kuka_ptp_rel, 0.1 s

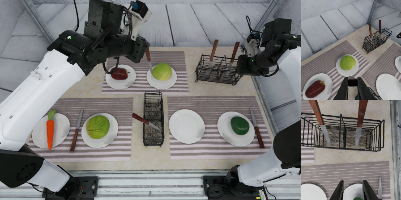R joints -9 100 94 -59 -2 -5, 412 -368 198, 42 -4 -91, -8 -100 1, 29. L joints -32 98 105 -40 8 3, 408 18 337, 63 -56 -54, -65 -76 4, 16. Camera 1 4 712, 47 -1 -88, -1 -100 0

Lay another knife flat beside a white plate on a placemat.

R: PTP_REL {A1 1.07, A2 1.10, A3 1.41, A4 0.41, A5 0.62, A6 1.16}
R: GRIP(29.3)
L: PTP_REL {A1 0.42, A2 0.63, A3 -1.08, A4 2.56, A5 -0.62, A6 -0.29}
L: GRIP(11.4)
